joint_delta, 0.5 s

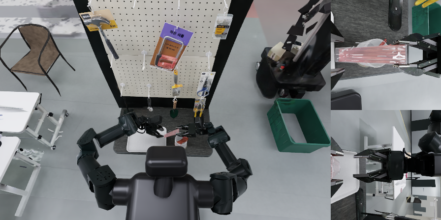R joints -24 -34 37 -77 -30 -3 66, 462 -75 221, 3 97 -24, 100 -3 -1, 36. L joints -58 41 -79 -94 33 28 -44, 461 38 192, -1 -65 -76, -100 2 -1, 43. Camera -160 -28 1394, 56 3 -83, 3 -100 -2

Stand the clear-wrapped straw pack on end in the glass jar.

R432369536366585685506464 L569351483581485487595480
